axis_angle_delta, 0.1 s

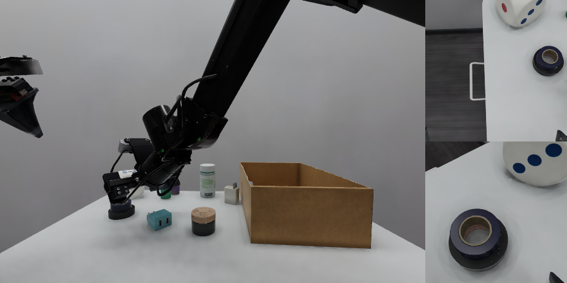R 367 175 63, 49 65 -58, 79 -61 0, 83. L 258 333 205, 70 -6 -71, -8 -100 0, 78. Camera -37 -12 194, 100 1 -3, 1 -100 -1

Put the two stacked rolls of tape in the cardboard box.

right position: 0.9 2.1 -2.4; rotation: -0.77 0.57 0.29 1.2
left rotation: 0.08 0.01 1.00 0.1; gripper: 7.9
